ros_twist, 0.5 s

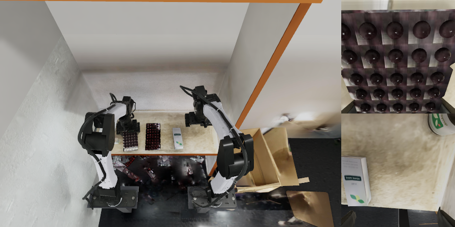R 326 -163 510, 18 1 -98, 8 -100 1, 91. L 337 201 382, -3 0 -100, 15 -99 0, 79. Camera -159 -25 1310, 57 0 -82, 1 -100 1

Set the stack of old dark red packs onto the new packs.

right_twist: {linear: {x: 0.000, y: 0.000, z: 0.000}, angular: {x: 0.00, y: 0.00, z: 0.00}}
right_gripper: {position: 0.092}
left_twist: {linear: {x: 0.003, y: -0.001, z: 0.038}, angular: {x: 0.00, y: -0.01, z: 0.01}}
left_gripper: {position: 0.070}
